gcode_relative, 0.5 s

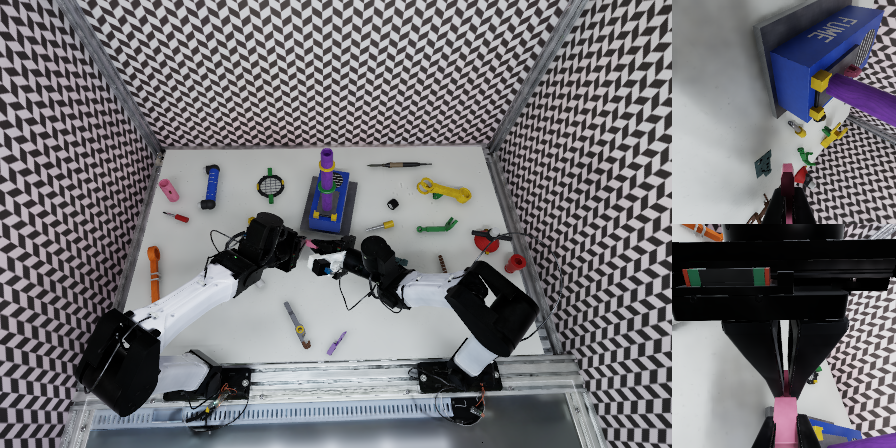R 299 41 143, 50 84 -22, 65 -20 73, 13. L 316 78 138, 57 -51 -65, 66 -20 73, 6. Camera -92 19 943, 49 -3 -87, -3 -100 2

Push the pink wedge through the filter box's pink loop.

T1 G91 G1 X0.2 Y0.0 Z-0.2 A0.0 B-0.1 C-0.1 S0.0
T2 G91 G1 X0.4 Y-0.3 Z0.4 A-0.1 B-0.1 C0.0 S19.2
